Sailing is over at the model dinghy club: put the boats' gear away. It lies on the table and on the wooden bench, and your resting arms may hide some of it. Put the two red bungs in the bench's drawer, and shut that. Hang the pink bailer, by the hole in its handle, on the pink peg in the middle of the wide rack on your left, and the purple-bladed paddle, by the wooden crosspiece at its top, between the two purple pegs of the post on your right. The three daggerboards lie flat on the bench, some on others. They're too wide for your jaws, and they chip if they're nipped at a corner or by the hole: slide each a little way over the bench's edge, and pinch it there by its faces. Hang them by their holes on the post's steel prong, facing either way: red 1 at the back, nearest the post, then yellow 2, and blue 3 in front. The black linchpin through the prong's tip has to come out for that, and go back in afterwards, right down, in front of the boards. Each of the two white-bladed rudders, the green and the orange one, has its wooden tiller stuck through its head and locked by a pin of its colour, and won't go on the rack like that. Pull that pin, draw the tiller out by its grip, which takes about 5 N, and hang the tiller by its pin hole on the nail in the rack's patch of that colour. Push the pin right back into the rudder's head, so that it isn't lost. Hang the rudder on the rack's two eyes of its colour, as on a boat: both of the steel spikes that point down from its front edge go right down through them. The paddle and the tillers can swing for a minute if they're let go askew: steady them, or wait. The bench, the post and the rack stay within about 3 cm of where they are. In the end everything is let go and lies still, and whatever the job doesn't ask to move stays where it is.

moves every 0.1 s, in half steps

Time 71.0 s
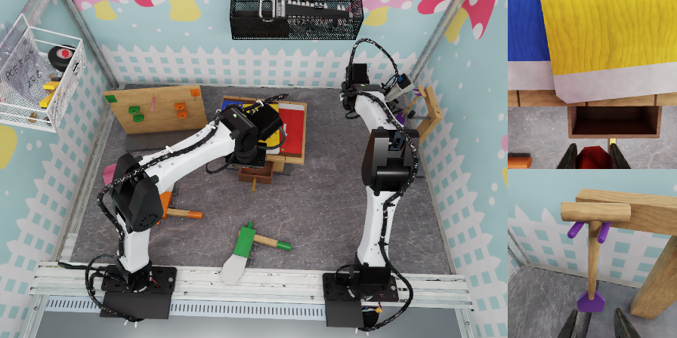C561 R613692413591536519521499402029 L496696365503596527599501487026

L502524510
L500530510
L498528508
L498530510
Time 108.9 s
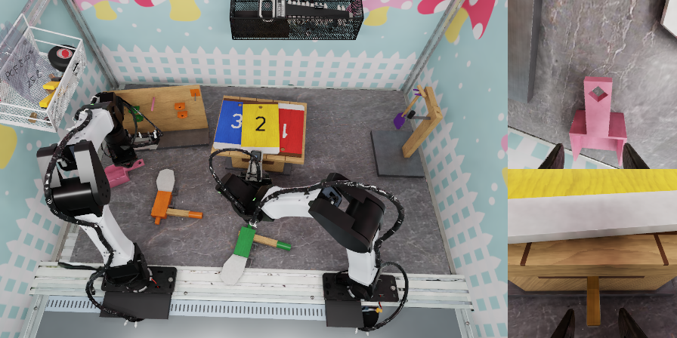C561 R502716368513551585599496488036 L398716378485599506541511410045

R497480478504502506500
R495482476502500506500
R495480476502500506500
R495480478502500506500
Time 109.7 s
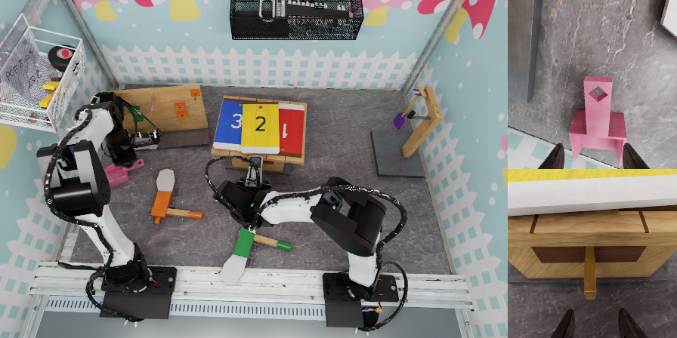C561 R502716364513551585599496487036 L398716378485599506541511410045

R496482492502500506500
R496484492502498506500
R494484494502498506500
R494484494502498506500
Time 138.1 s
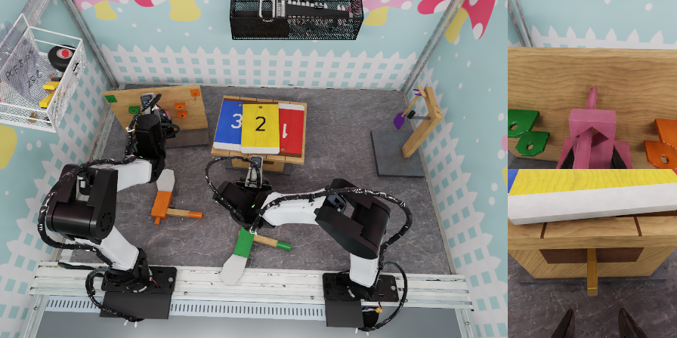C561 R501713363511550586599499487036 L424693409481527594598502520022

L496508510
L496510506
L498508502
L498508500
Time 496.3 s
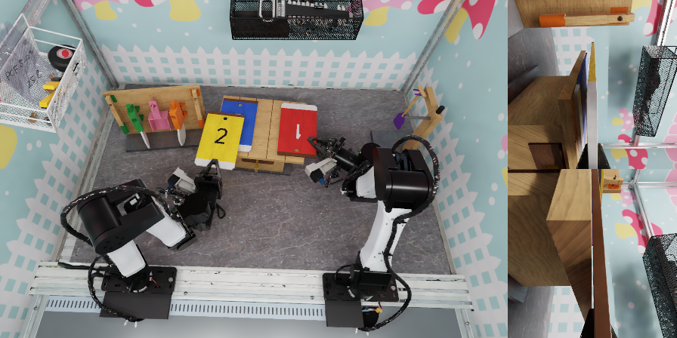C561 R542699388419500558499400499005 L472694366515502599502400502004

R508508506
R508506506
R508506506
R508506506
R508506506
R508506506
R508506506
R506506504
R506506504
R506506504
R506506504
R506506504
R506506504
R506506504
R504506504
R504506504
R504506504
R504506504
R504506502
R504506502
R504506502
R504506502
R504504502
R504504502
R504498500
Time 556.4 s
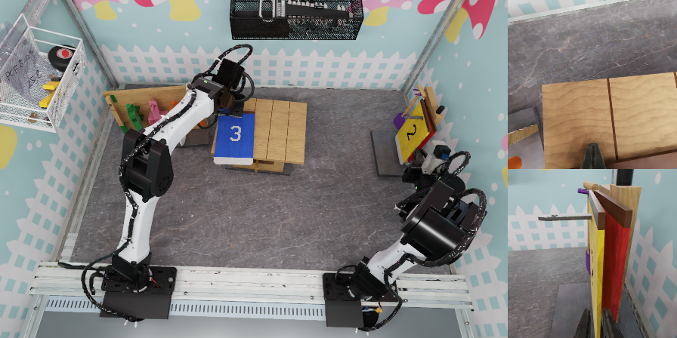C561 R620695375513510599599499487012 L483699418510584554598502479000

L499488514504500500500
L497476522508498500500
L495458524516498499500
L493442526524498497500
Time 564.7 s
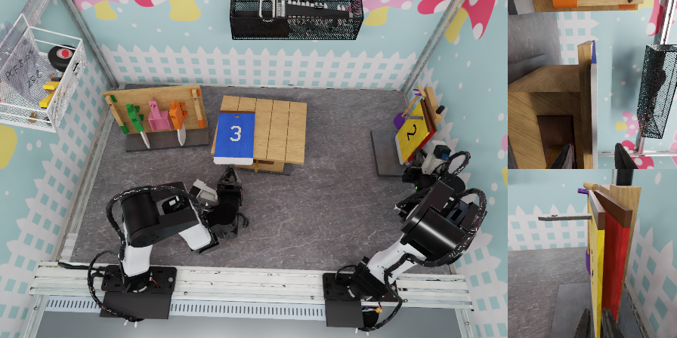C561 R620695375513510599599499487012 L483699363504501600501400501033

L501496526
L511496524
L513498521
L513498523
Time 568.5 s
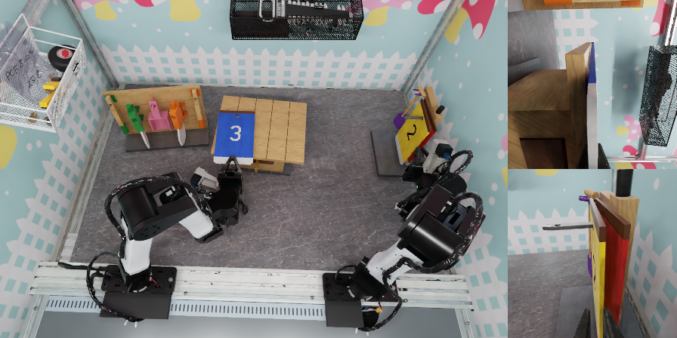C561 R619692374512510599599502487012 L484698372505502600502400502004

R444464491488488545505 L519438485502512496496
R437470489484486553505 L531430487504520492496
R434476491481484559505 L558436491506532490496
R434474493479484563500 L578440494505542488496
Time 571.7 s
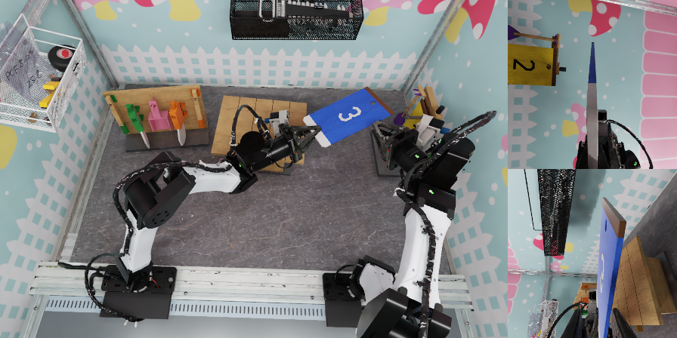C561 R572654366458519589530595494025 L542665373590481538476403507004

R492480498 L496466500506500490496
R492482498 L496466500506500490496
R492482498 L496466500508500490496
R492480498 L496466500508500490496
R492482498 L496466500508500490496
R492482498 L496466500508500490496
R494482498 L496466500508500490496
R494482498 L496466500508500490496
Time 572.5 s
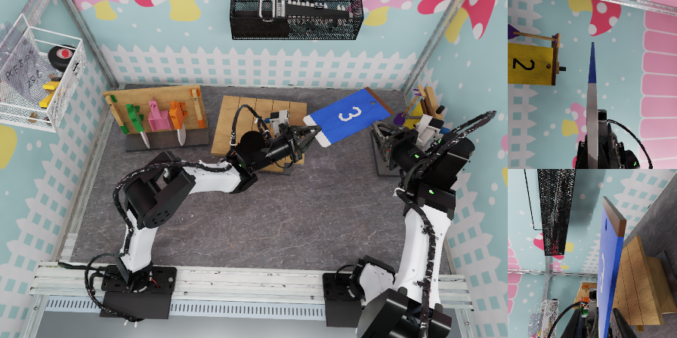C561 R572654366458519589529595494025 L542664373590480538476403507004

R494482498 L496468500508498490496
R494482498 L496472498506498492496
R494482498 L498482498504498494496
R494484498 L498488498
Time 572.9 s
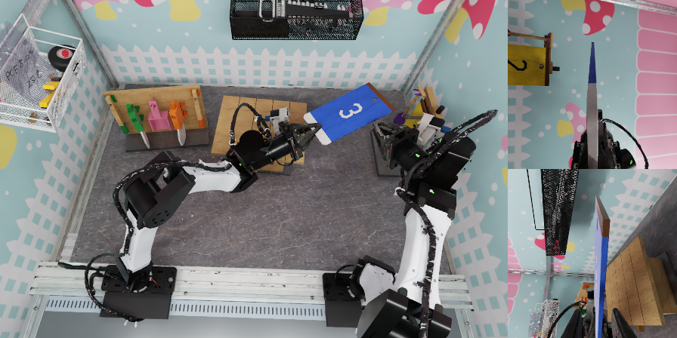C561 R572653366458518589530595495025 L542662373590477538474404505004

R494490498 L498488500
R496496498 L498488498
L498488498
L498488500
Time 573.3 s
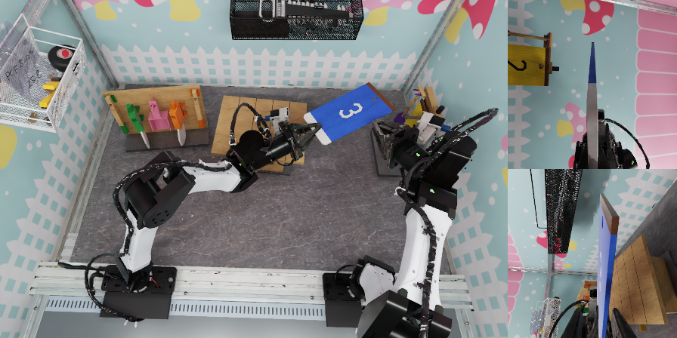C561 R571652366457518588530595495025 L542662373590477538473404505004

L498490500
L498488498
L498490500
L498488500
R498504504 L498488500
R496508508 L498488500
R491514516500500502500 L498488500
R491520526 L498488498
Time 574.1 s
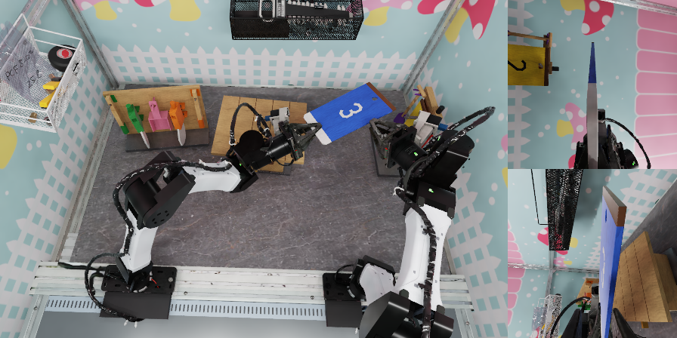C561 R569651366454517587529596496025 L542662373590477538473404505004

R499522524 L498490498
R503528528498506502500 L500492498
R505528526496506502500 L500492498
R501526528498506502500 L500494498
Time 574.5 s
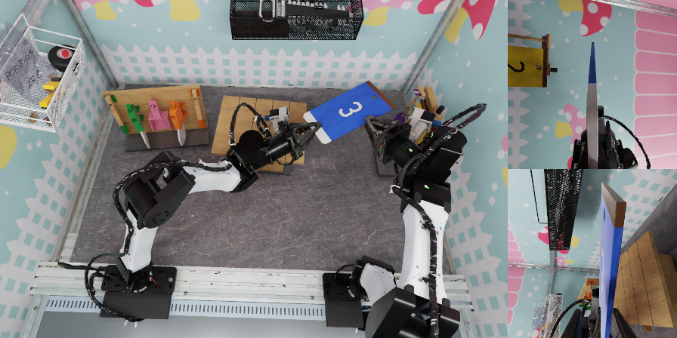C561 R567652369453517587528596497025 L542662373589476538473404505004

R505526522498506500500 L500494498
R505522522498506500500 L500494498
R505522522498506500500 L500494498
R503522524498506500500 L500494498
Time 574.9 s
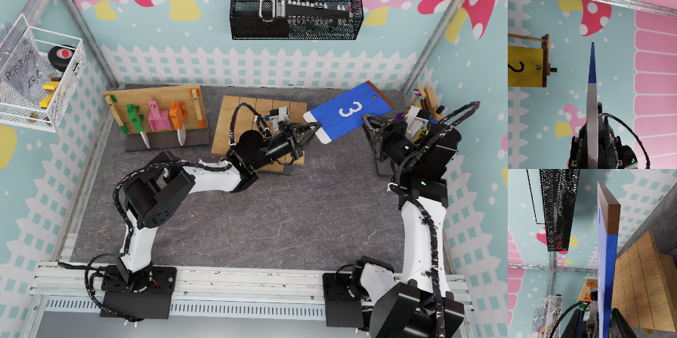C561 R566654371453517587527596496025 L542661373589476538472404505004

R505520520500506500500 L500494498
R507516518500506498500 L500494498
R509516514500506498500 L500496498
R509518512498506500500 L500496496
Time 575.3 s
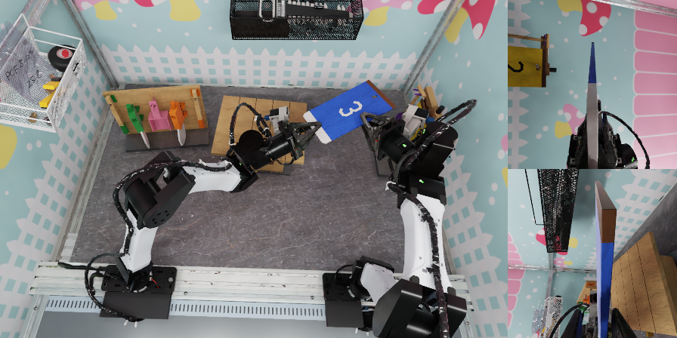C561 R566654372453517587527596496025 L542661373589476538472404505004

R508516510 L500496496
R508516510 L500498496
R506516510
R506516510 L502498496
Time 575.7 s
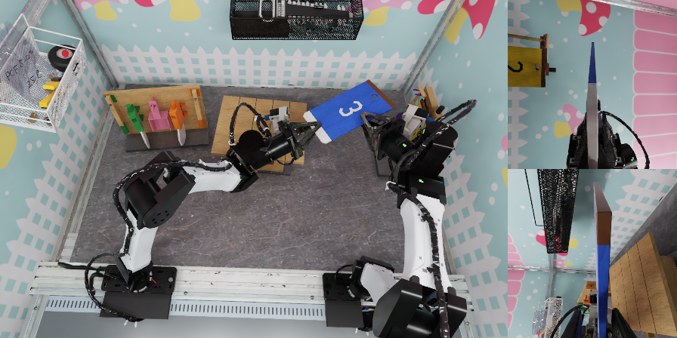C561 R566654373454517587527596496025 L542661373589476538472404504004

R506516510
R508516510
R508516510
R508516506
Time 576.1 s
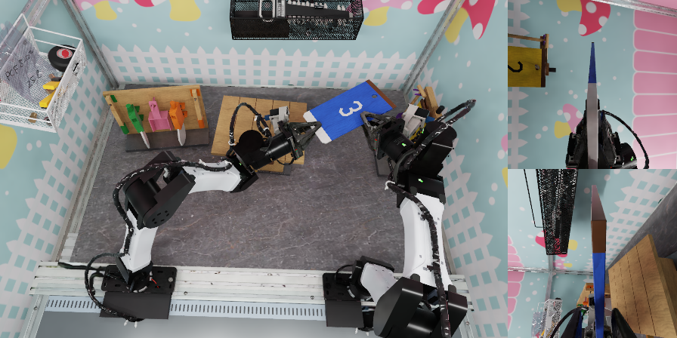C561 R566655373455517587527596495025 L542661373589476538472404504004

R504514504
R502508502
R502504500
R500504500
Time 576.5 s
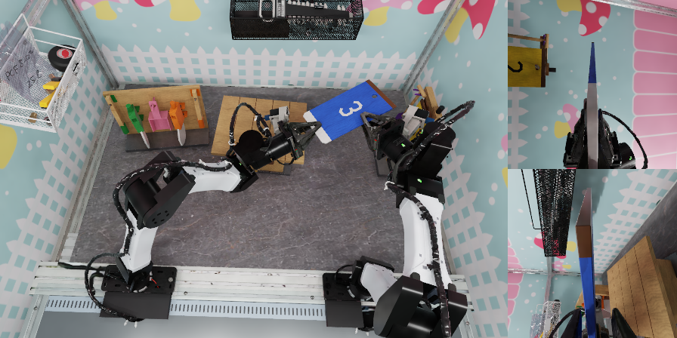C561 R566655374455517588527596495025 L542661373589476538472404504004

R500504500
R500504500
R500504500
R500504500
R500504500
R500504500
R500504500
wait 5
R502494500502500498500
R502488502502500496500
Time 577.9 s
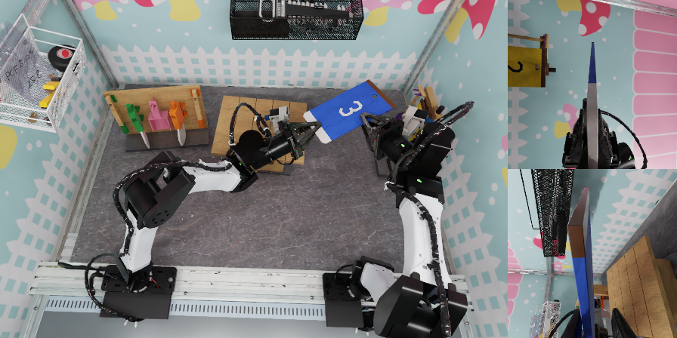C561 R566656374455518588527596494025 L542661373589476538472404504004

R502490502502500496476
R502488500502500496476
R502488500502500496491
R502490500 L498494500
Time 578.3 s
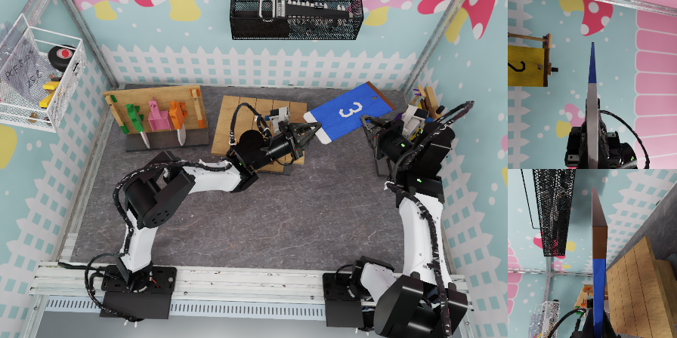C561 R566656374455517588528596495004 L542662373589477538473404505004

R502490500 L498494500
R502490500 L498494500
R502490500 L498494498
R502492500 L498494498
R502494500 L498496498
hold
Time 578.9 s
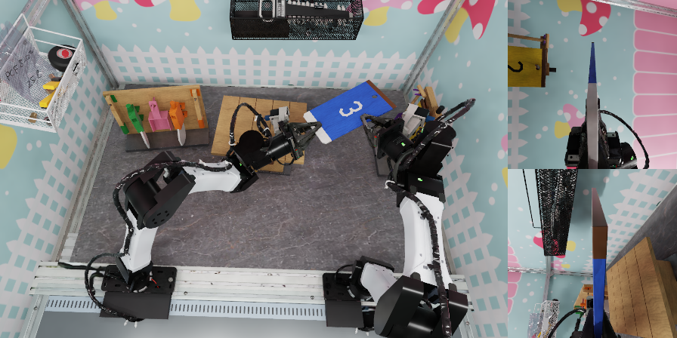C561 R566655374455518588529596496004 L542661373589476538472404505004

hold
hold
hold
L500500498500502500520
L500500500500502500520
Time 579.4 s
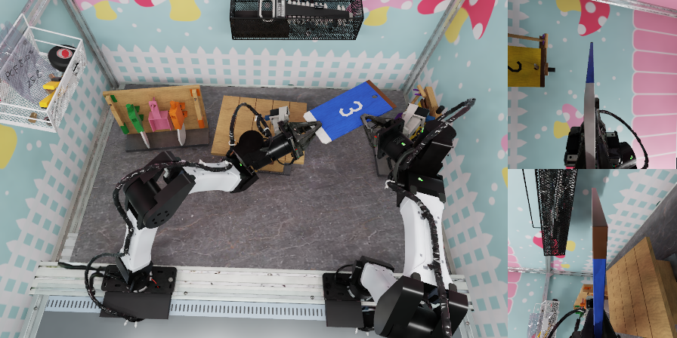C561 R566655374455518588529596495005 L542660373589474538471404504015

L500502500500502502516
R500494500 L502510500
R500492500 L502512502496500506500
R500492500 L502512502496500506500
R498492500 L496514498496502506500
R498492500 L490516496496500506500
R498492500 L475520489496500506500
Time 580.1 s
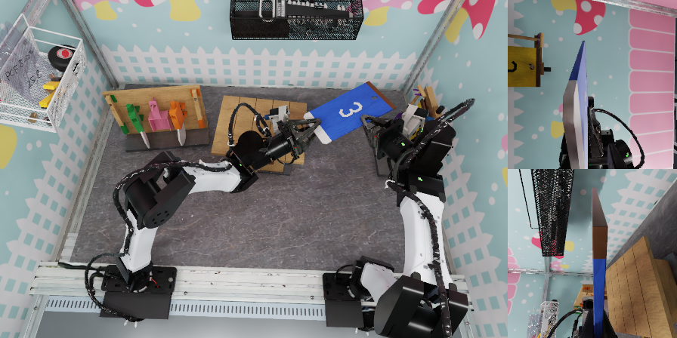C561 R566655374456519588529596494005 L541660372588473538470405503023

R500494500 L461526482496500506500
R500494500 L453528480496500506500
R500494500 L451528484496502506500
R502498502506500494497 L463524490494502506500
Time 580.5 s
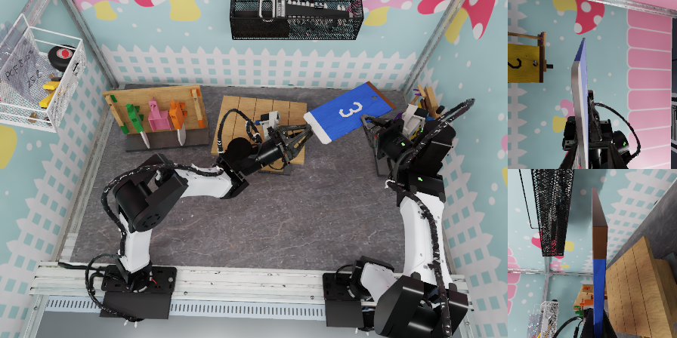C561 R566655374456519588529596494005 L534661369588473538470405503023

R506502502508502490497 L474522493494502506500
R514514507513506477497 L488520495494502506500
R522526509519508467497 L494524496494502506500
R531540513522512457497 L496526500494502508500
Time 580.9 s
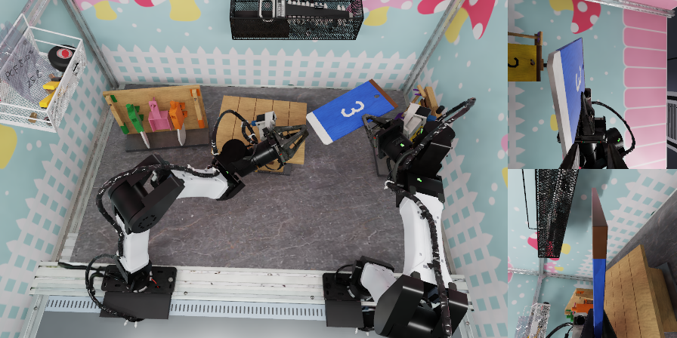C561 R568657375459519589538593498005 L532660368588471538468405502023

R537550512524514451497 L498530500492502508500
R541546514524516447497 L498530502492502510500
R543542516526516445497 L498532502492500510500
R543540518525516443497 L498532502492500510500
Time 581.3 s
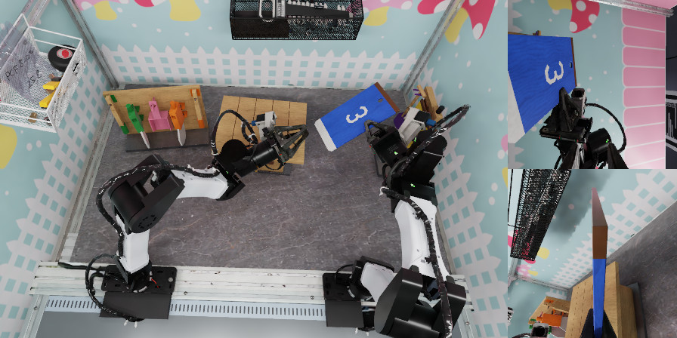C561 R573665377469519593558581502005 L532660368588471538468405502023

R543542516525518441497 L498532502492500510500
R545542516523518441497 L498532504492500510500
R545538514521518441497 L498532504492500510500
R543534516521518439497 L498528504492500510500
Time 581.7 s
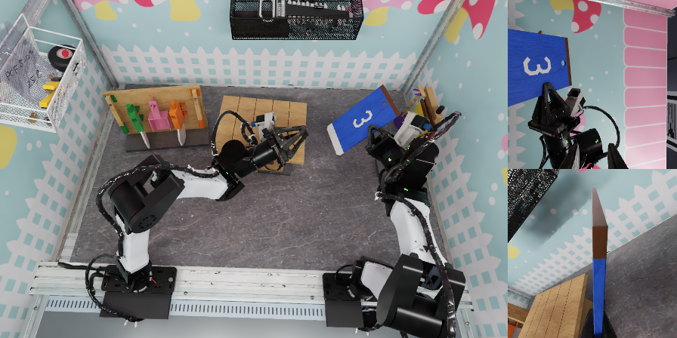C561 R579673379481519596578563503005 L532661368588472538468405502023

R543534514521518439497 L500524504492500508500
R545542514519518439497 L500526504492500508500
R549548514517518439497 L500526504492500508500
R553552516515518439497 L498524504492500508500
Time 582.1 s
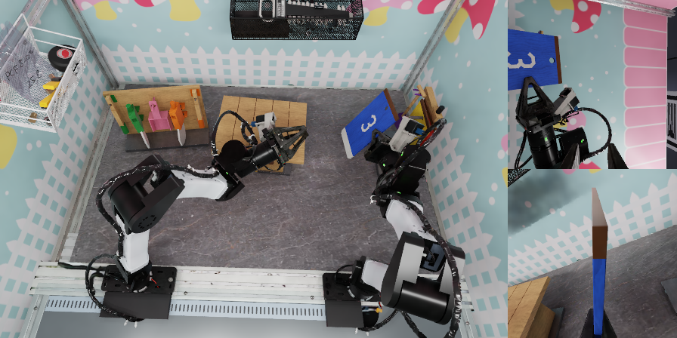C561 R585682382493518598592540499005 L532661368588472538468405502023

R553554518515518439497 L500524504492500508500
R543528510516514453497 L500526504492500508500
R540522508516514455497 L500524504492500508500
R538512506518512459497 L500526504492500508500
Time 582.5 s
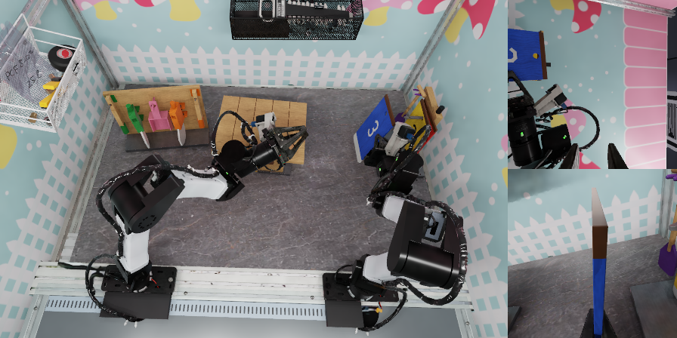C561 R592691385503517599598519494005 L532661368588472538468405502023

R536518504514512461497 L500524504492500508500
R538522498511510469497 L500524504492500508500
R534508496511508473497 L500524504492500508500
R532500495511508479497 L500524504494500508500
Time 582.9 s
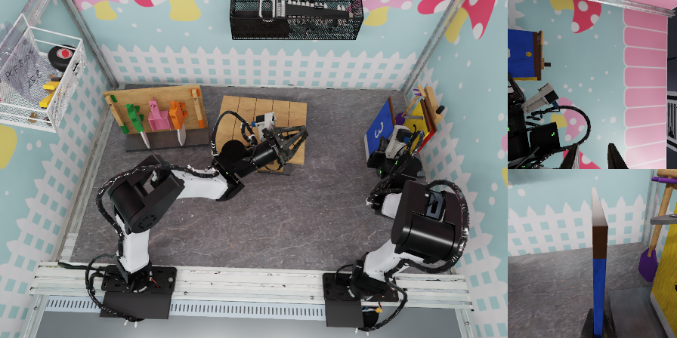C561 R597697387509514599599505490005 L532661368588472538469405502023

R522498495509506484497 L500524504494500508500
R518496493508502490497 L500522504494500508500
R518494493506502492497 L500522504494500508500
R518496491504500496497 L500522504494500508500
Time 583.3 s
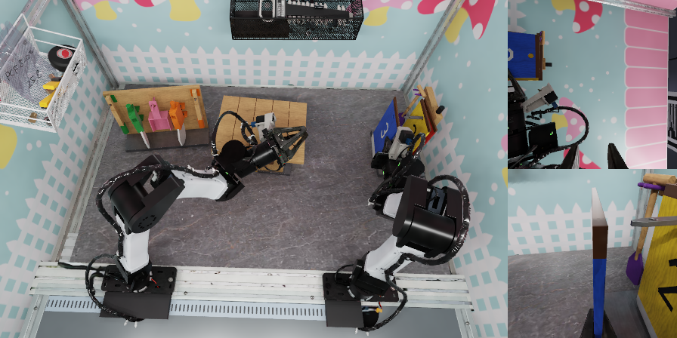C561 R601697386513512598599501487005 L532661368588472538469405503023

R514496493 L500522504494500508500
R510496496 L500520504494500508500
R508496498 L500518504496500506500
R502496500 L498512502496500504500
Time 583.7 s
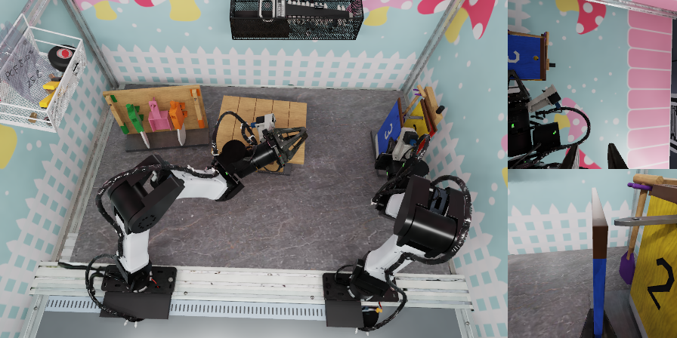C561 R604697386513512598599500486005 L532662368589474538470405504023

R498496500 L498512502
R496496500 L498510502
R496494500 L500508502
R496494500 L500510502
R496494498 L500508502
R496496498 L500508502
R496496498 L500508502
R496496498 L500508502
R496496498 L500508502
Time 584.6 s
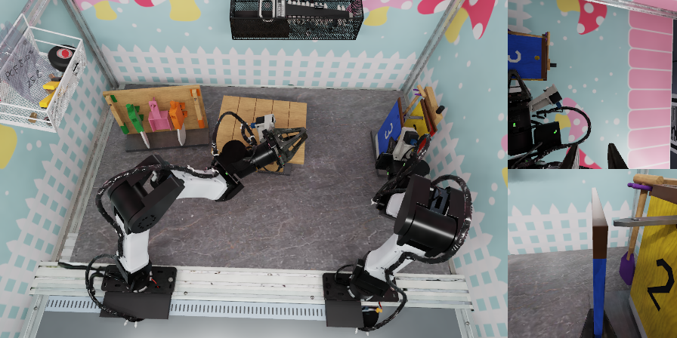C561 R604697386513512598599500487005 L532663368589475538471404504023

R496496498 L500508502
R498496498 L498506502
L498504500
hold
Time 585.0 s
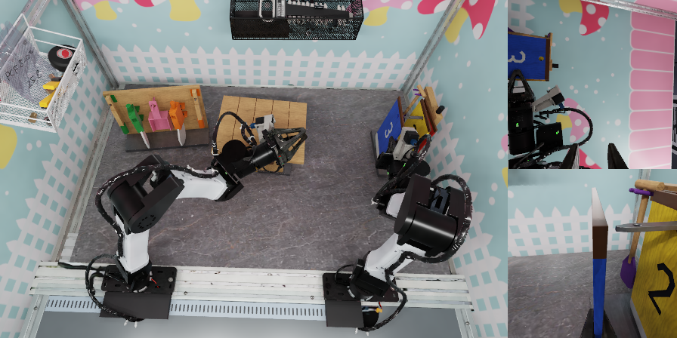C561 R604696386512510599599500488005 L532664368589476539472404505023

hold
R498504498
R498504498
R500504498
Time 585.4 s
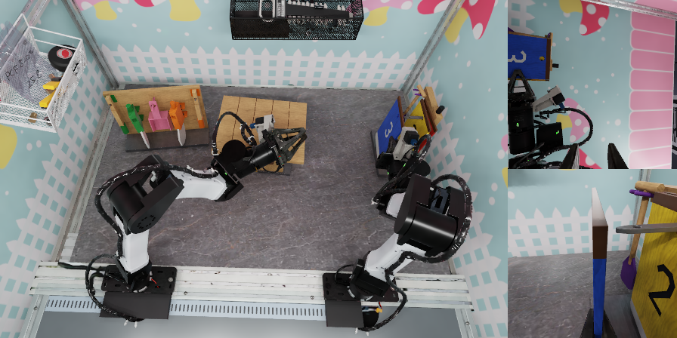C561 R604696386512510599599500488005 L532664368589476539472404505023

R500504498
R498504498
R500504496
R500504498
R500504496
R500504498
R498504498
R500504498
R504504498
R506504498
R508502498
R506502498
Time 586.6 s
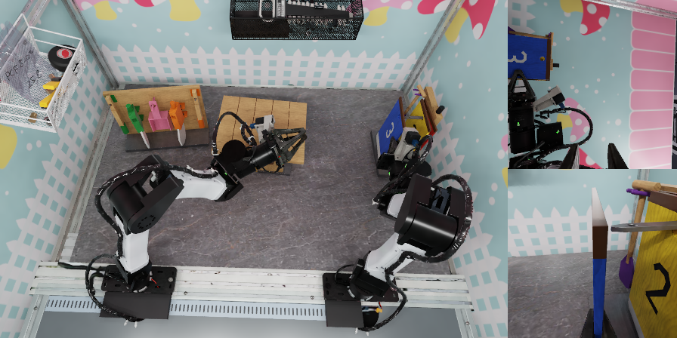C561 R605696386512510599599500488005 L532664368589476539472404505023

R504500500498500498497
hold
hold
hold
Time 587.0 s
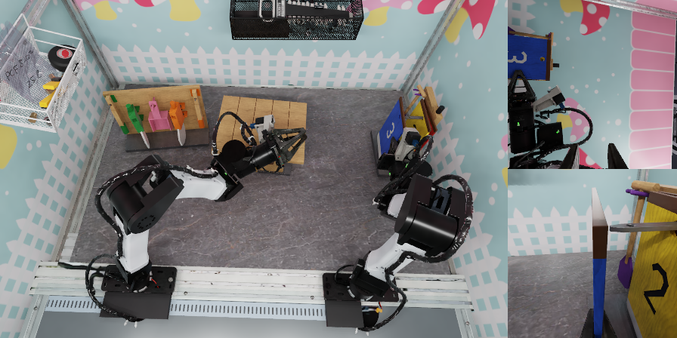C561 R605696386512510599599499488005 L532664368589476539472404505023

hold
R502500500
R504500500
R508500500
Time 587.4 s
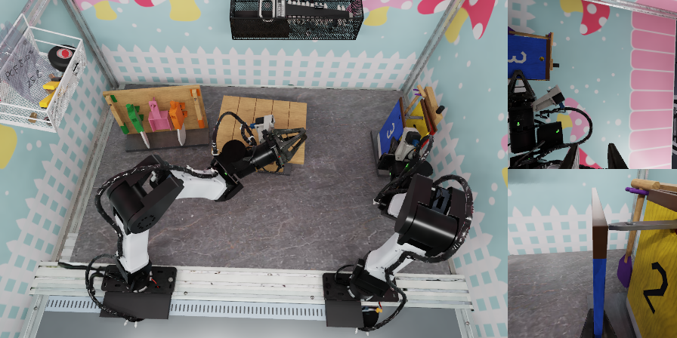C561 R605696386512511599599499488005 L532664368589476539472404505023

R510498500
R510498500
R510500500
R510504500
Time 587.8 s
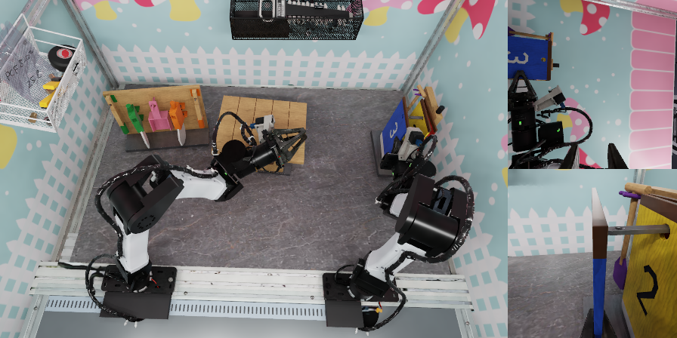C561 R607695385512510599599498488005 L532664368589476539472404505023

R512504499
R510506502
R510506502
R508504502
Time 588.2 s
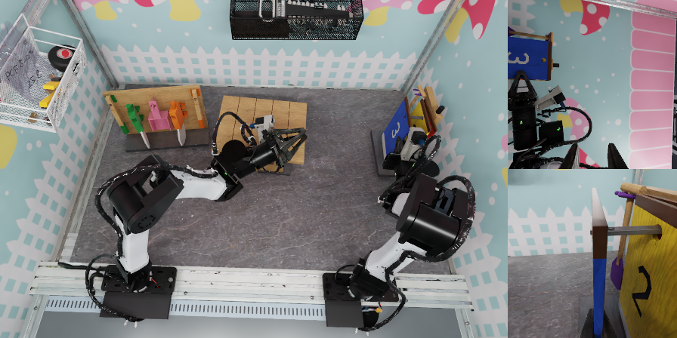C561 R609695385512510599599499488005 L532664368589476539472404505023

R506504500
R504504502
R504504502
R502504502
R502504502
R502504502
R502504502
R502504502
R502504502
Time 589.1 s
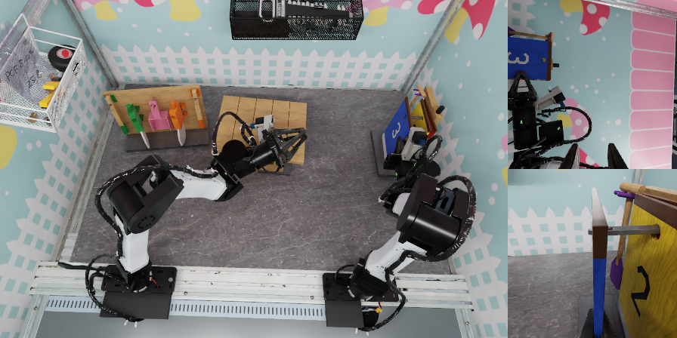C561 R609695386512510599599499489005 L532664368589476539472404505023

R502504500
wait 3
R504502500
R506502500
R512502499
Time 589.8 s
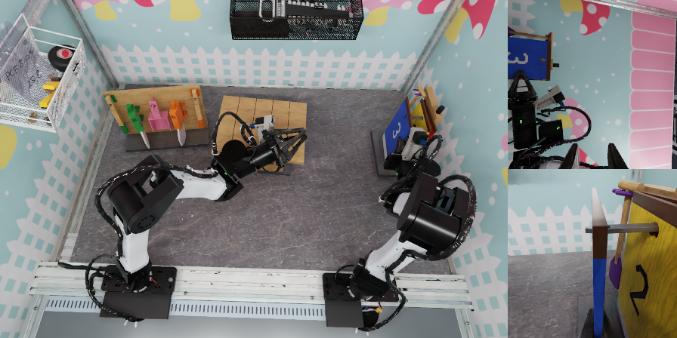C561 R610696386512511599599499488005 L532664368589476539472404505023

R514500499
R516498499
R514498499
R508500500
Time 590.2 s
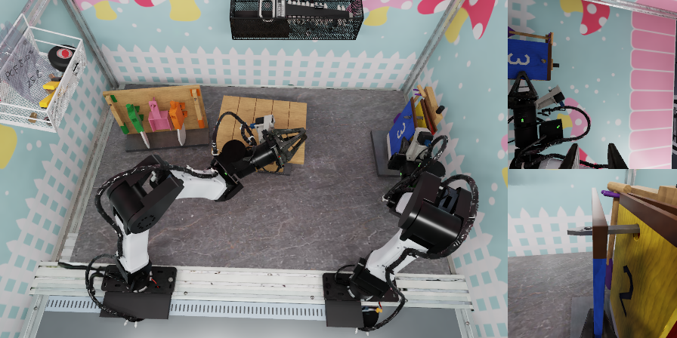C561 R613696385513510599599499487005 L532664368589476539472404505023

R508502500
R510502502
R508502502
R510504502
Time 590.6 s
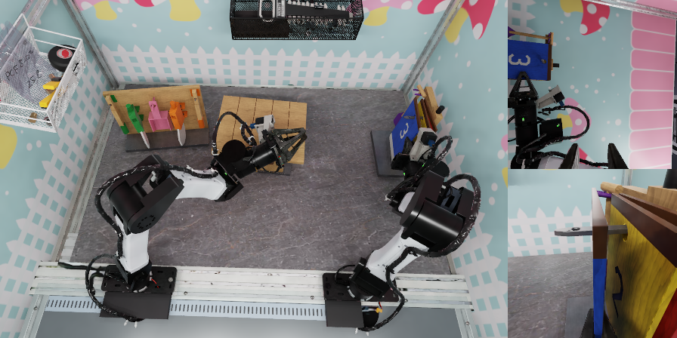C561 R615696385513510599599499487005 L532664368589476539472404505023

R510504500
R510504500
R508504500
R504504502
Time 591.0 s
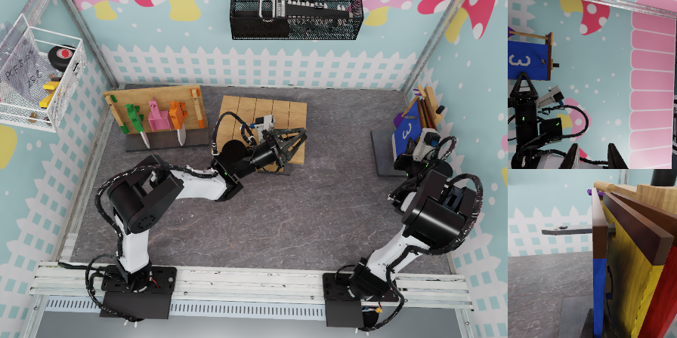C561 R617696385513510599599499487005 L532664368589476539472404505023

R502504502
R502504500
hold
hold
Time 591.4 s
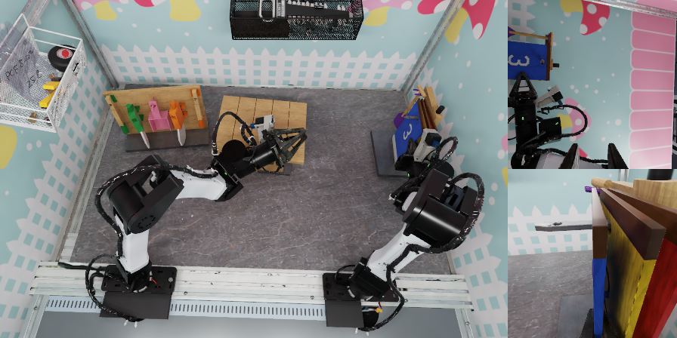C561 R618697385513511599599500487005 L532664368589476539472404505023

hold
R496498502
hold
hold
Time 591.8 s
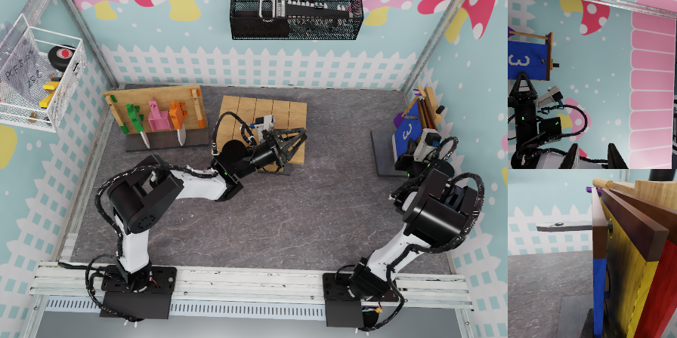C561 R618697385512511599599499488005 L532664368589476539472404505023

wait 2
R498500500500500500514
R498500500500500500508
R498500500500500500505
hold
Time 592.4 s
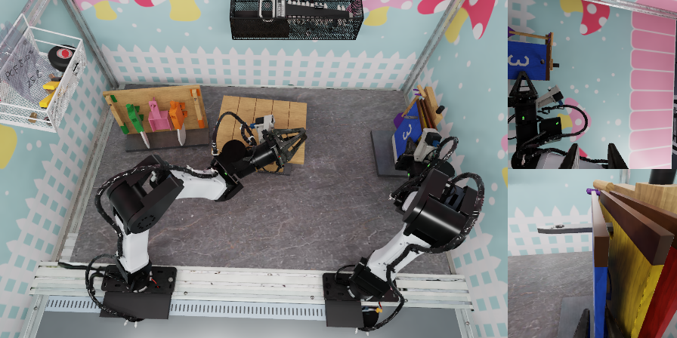C561 R618696385512510599599499488012 L532664368589476539472404505023

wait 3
R500502492
R499500484
R496498464
R494496446
R491474434500506500500
